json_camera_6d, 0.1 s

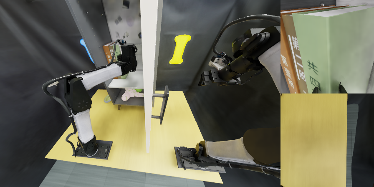R 372 -51 420, 10 31 94, 99 0 -11, 92. L -146 -272 581, -55 -53 65, 84 -40 38, 19. Camera 707, -6 -74 -67
{"right": {"position": [0.372, -0.051, 0.420], "rotation": [0.031, -0.950, 0.312, 0.994, -0.003, -0.106], "gripper": 0.092}, "left": {"position": [-0.146, -0.272, 0.581], "rotation": [-0.057, -0.745, -0.664, 0.836, -0.400, 0.376], "gripper": 0.019}}

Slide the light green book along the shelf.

{"right": {"position": [0.372, -0.051, 0.420], "rotation": [0.031, -0.950, 0.311, 0.994, -0.003, -0.106], "gripper": 0.092}, "left": {"position": [-0.146, -0.275, 0.585], "rotation": [-0.057, -0.745, -0.664, 0.846, -0.389, 0.364], "gripper": 0.013}}
